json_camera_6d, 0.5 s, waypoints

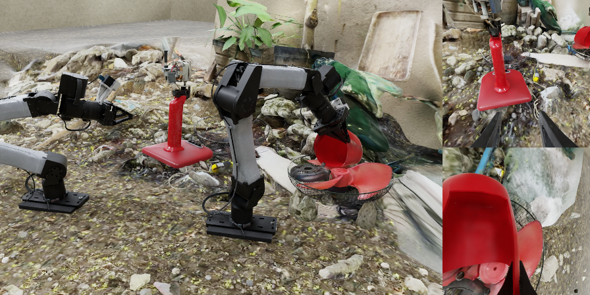R 378 -25 1074, 66 71 24, 60 -31 -73, 4. L -309 -107 1154, 77 5 64, 59 32 -74, 46. Camera 622, 0 -91 -41
{"right": {"position": [0.378, -0.025, 1.074], "rotation": [0.445, -0.631, 0.635, 0.605, -0.311, -0.733], "gripper": 0.004}, "left": {"position": [-0.309, -0.107, 1.154], "rotation": [0.243, -0.947, -0.210, 0.594, 0.317, -0.739], "gripper": 0.046}}

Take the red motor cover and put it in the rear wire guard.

{"right": {"position": [0.380, -0.023, 1.075], "rotation": [0.457, -0.630, 0.628, 0.599, -0.304, -0.741], "gripper": 0.036}, "left": {"position": [-0.310, -0.106, 1.154], "rotation": [0.241, -0.948, -0.208, 0.595, 0.314, -0.740], "gripper": 0.046}}
